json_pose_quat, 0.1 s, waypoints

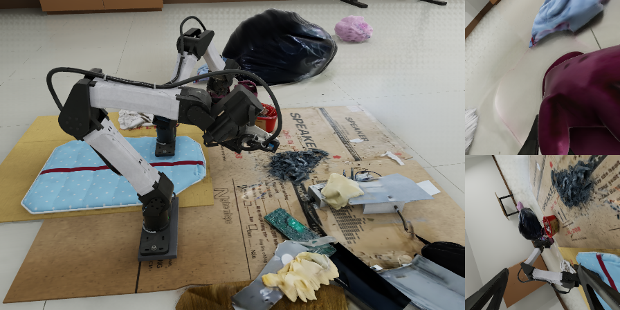R 258 -105 264, 47 80 -37, -42 -17 -89, 91. L 193 703 36, -35 77 -53, 89 9 -46, 10. Camera 132 -910 687, 9 84 -54, 99 -10 0
{"right": {"position": [0.258, -0.105, 0.264], "rotation": [0.556, -0.761, 0.327, -0.068], "gripper": 0.091}, "left": {"position": [0.193, 0.703, 0.036], "rotation": [0.465, -0.662, -0.572, -0.138], "gripper": 0.010}}

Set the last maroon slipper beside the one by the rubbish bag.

{"right": {"position": [0.258, -0.105, 0.265], "rotation": [0.559, -0.760, 0.324, -0.069], "gripper": 0.092}, "left": {"position": [0.192, 0.703, 0.036], "rotation": [0.468, -0.661, -0.571, -0.136], "gripper": 0.000}}
